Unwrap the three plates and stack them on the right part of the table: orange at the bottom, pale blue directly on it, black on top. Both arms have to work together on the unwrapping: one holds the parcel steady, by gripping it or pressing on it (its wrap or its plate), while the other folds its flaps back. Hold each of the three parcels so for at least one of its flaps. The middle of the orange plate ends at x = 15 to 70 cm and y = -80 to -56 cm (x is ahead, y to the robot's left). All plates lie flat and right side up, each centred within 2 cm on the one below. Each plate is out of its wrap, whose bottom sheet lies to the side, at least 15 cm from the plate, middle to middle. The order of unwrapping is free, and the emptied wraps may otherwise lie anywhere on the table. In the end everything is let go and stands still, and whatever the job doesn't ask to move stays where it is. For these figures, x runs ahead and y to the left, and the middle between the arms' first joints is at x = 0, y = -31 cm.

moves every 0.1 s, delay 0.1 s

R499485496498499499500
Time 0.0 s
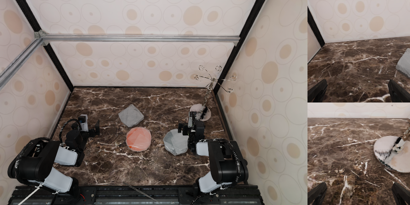C551 R560704377498548587600499503098 L411695371499518598600508500099

R498470491496498499500
R495458479490495496500
R493453471485492494500
R491471460477489492500
R489494450470487491500
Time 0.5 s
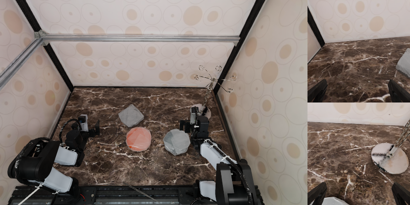C551 R559688373497551586600496506098 L411695371499518598600508500099

R487512443466485491500
R486515441466485491500
R487511442469484492500
R487507443471484493500
R488509444473484493500
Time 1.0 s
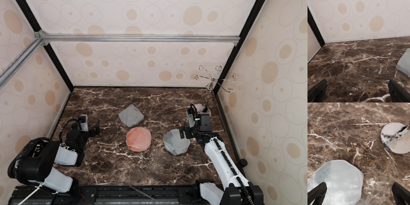C551 R555688357491578562597492524098 L411695371499518598600508500099

R488511444474484494500
R489514449476485495500
R491514456480487496500
R492512465484489497500
R494510473487491498500
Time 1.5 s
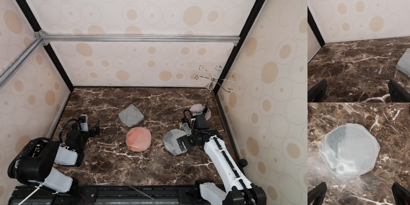C551 R551694339489593534590495542098 L411695371499518598600508500099

R495511480490493499500
R496512485493495500500
R497512487494496500500
R497513488495496500500
R496511491496496500500
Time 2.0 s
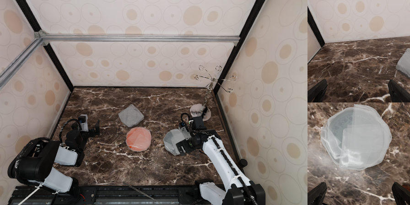C551 R551699335490596526589497546098 L411695371499518598600508500099

R496510492497496501500
R496509494497496501500
R496507495497497501500
R497505495498497501500
R497503495498498501500
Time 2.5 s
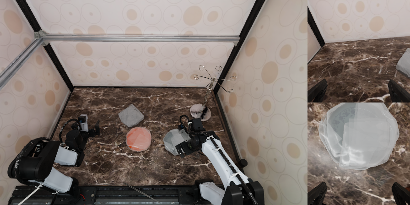C551 R550702334489596524588498548098 L411695371499518598600508500099

R497502495
R497501496
R497501496
R497501495
R497501495
R498501496
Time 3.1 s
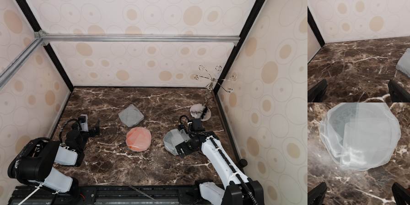C551 R550702334488596524588498548098 L411695371499518598600508500099

R499501496
R500500497
R500500498
R501500499
hold
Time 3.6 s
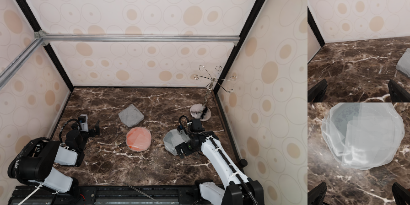C551 R549702333488597522587500549098 L411695371499518598600508500099

hold
hold
R500512501
R500525502501500499500
R500533502
R499532506
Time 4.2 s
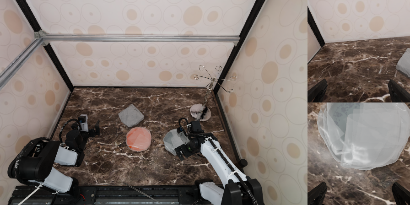C551 R550709330488598519587501550098 L411695371499518598600508500099

R498522513505500500500
R498515516506500500500
R496507518506500500500
R495503518505500500500
R494500518504500500500
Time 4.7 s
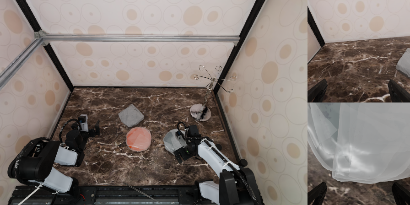C551 R549716332488597520586500550098 L411695371499518598600508500099

R494498519503501500500
R493495522504502500500
R491493527505502500500
R490492530505502500500
R490492531505503500500
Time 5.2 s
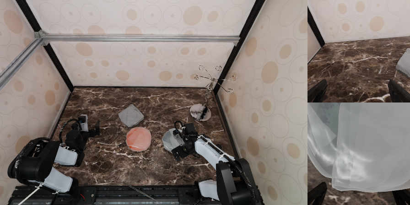C551 R546718335488598518585501552098 L411695371499518598600508500099

R489493532505503500500
R488493532505503500500
R488493533505503500500
R487493534504504500500
R487493535504504500500
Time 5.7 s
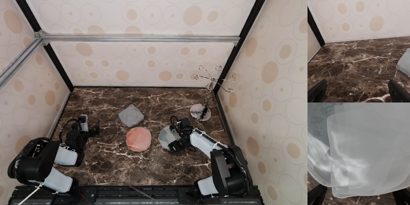C551 R542718343488597518585501553098 L411695371499518598600508500099

R487494535504504500500
R488494533504504500500
R488495533504503500500
R488495532504503500500
R488495532504503500500
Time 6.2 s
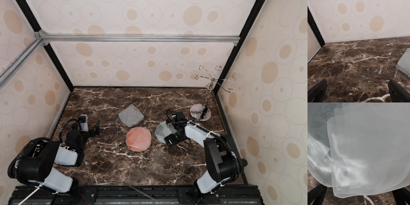C551 R537717353487597519585501553098 L411695371499518598600508500099

R488495530504503499500
R489495529504504499500
R490496527503504499500
R491496525503504499500
R493497523502503499500
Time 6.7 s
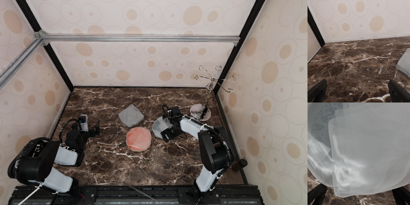C551 R531717362487597520585501552098 L411695371499518598600508500099

R494497520502503499500
R496497516502503499500
R497498512502503499500
R500494506502503499500
R503490503502503499500
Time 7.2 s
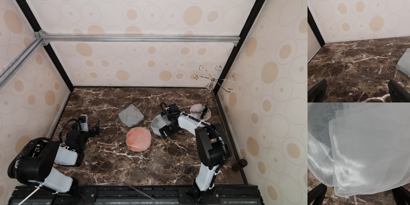C551 R530717365487597521585500552098 L411695371499518598600508500099

R504474501502503499500
R504458500502503500500
R503459504503503500500
R502468507504503500500
R503485504502503499500
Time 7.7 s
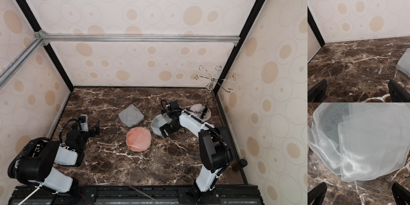C551 R530709364487597521585500552098 L411695371499518598600508500099

R504493501501503499500
R503493504502503499500
R503493505503503499500
R502493505503503500500
R501493505503502500500
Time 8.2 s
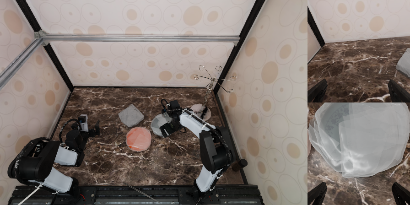C551 R531708364488597520586500552098 L411695371499518598600508500099

R500493505
R500495505
R500497503
hold
hold
